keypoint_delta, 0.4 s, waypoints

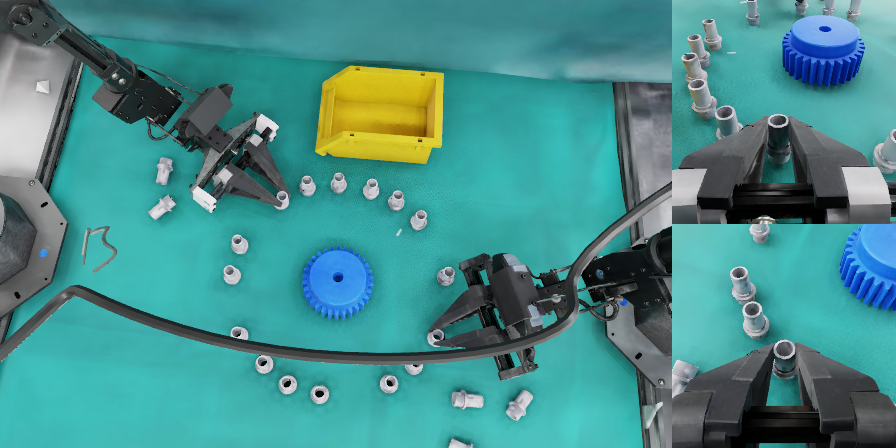R 146 763 137, -81 54 -21, -25 0 97, 13. L -70 762 334, 79 23 -56, -58 -1 -82, 13. Camera 801, 1 93 36, 100 -1 0

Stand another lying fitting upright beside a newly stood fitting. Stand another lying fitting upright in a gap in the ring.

R499499499504500486496500514 L500500500491500488509500512
